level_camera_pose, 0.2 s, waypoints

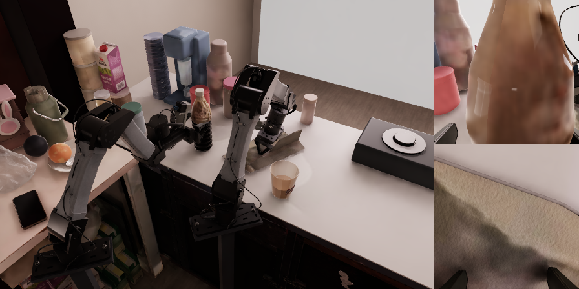R 160 820 980, -19 98 11, 51 0 86, 70. L -87 707 1004, 67 -1 74, 74 1 -67, 91. Camera 837, -2 63 77, 100 2 0
R540705495481598511551500586070 L478677501567499574574501433091

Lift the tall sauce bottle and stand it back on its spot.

R537708494477597507548505587070 L481680501568501573573500431069
